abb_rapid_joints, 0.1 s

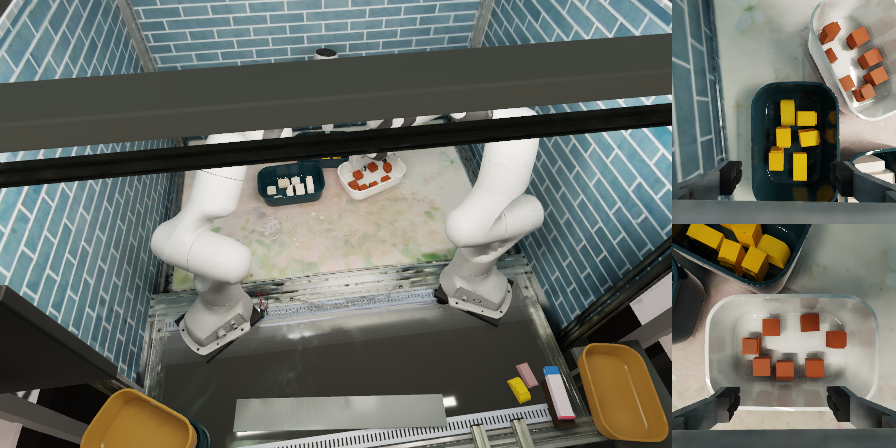R joints -45 15 16 -138 -7 152 53, 450 -158 125, -1 1 -100, 37 -93 -1, 76. L joints 24 48 -2 -72 2 120 109, 650 -11 168, 0 1 -100, -100 10 0, 78. Camera -571 113 1191, 59 -8 -81, -13 -99 0
T_ROB_R: MoveAbsJ [-44.8,14.5,16.1,-137.9,-7.2,151.6,53.3], vmax, fine, tool0;
T_ROB_R: g_MoveTo 76.3;
T_ROB_L: MoveAbsJ [24.5,48.1,-2.0,-71.7,2.0,119.8,109.3], vmax, fine, tool0;
T_ROB_L: g_MoveTo 78.0;

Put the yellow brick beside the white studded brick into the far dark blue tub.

T_ROB_R: g_MoveTo 77.6;
T_ROB_L: MoveAbsJ [24.4,47.9,-1.9,-72.1,2.0,120.0,109.2], vmax, fine, tool0;
